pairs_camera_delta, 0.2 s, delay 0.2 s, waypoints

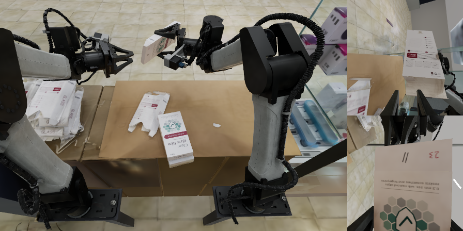R -52 -250 606, -98 -15 9, 2 -60 -80, 77. L -150 -198 589, 86 -27 44, 27 -49 -83, 25. Camera 555, 2 -58 -82

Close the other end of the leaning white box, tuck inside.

R: position x=+0 y=+0 z=+0 rotation rx=-0.1 ry=+0.1 rz=+0.0 grip=-3 | L: position x=+0 y=+1 z=+0 rotation rx=-0.4 ry=-0.1 rz=+0.0 grip=-9
